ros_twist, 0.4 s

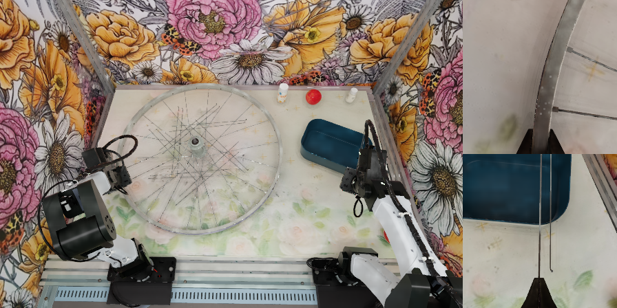R 257 -347 122, 51 -20 -84, -36 -93 0, 1. L 296 435 25, 46 12 -88, 41 -91 9, 13. Camera -124 29 928, 51 1 -86, 2 -100 -1

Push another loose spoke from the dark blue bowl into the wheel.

right_twist: {linear: {x: 0.000, y: 0.002, z: -0.001}, angular: {x: 0.00, y: 0.00, z: 0.00}}
right_gripper: {position: 0.000}
left_twist: {linear: {x: 0.000, y: 0.000, z: 0.000}, angular: {x: 0.00, y: 0.00, z: 0.00}}
left_gripper: {position: 0.008}
